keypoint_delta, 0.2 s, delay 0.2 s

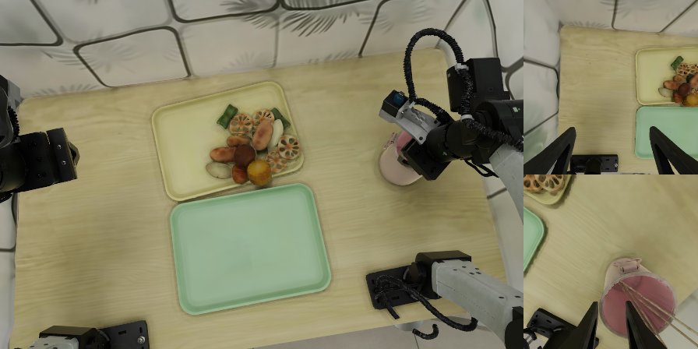R 271 660 231, -18 97 18, 69 -1 72, 32. L -313 518 172, -5 91 40, 98 -4 21, 83. Camera 792, 0 96 28, 100 0 0

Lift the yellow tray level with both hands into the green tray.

R480477516481494480492507481 L503541533533489483556520490
